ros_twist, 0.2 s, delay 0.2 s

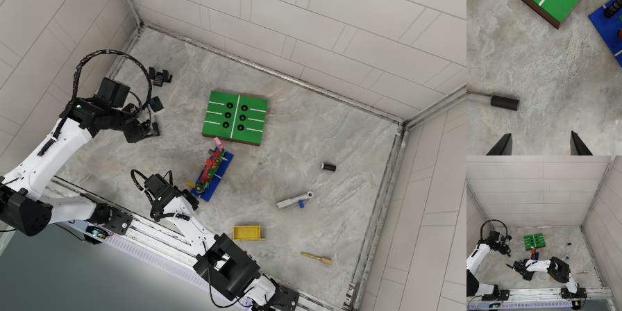R 127 47 37, -2 -2 -100, -94 35 1, 31. L 312 237 177, 33 -31 -89, -64 -77 3, 45. Camera 128 -128 1012, 24 10 -97, 40 -92 0

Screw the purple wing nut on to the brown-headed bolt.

right_twist: {linear: {x: 0.031, y: -0.040, z: 0.107}, angular: {x: 0.45, y: -0.06, z: 0.25}}
right_gripper: {position: 0.000}
left_twist: {linear: {x: 0.019, y: -0.206, z: -0.086}, angular: {x: -0.43, y: -0.24, z: -1.34}}
left_gripper: {position: 0.036}
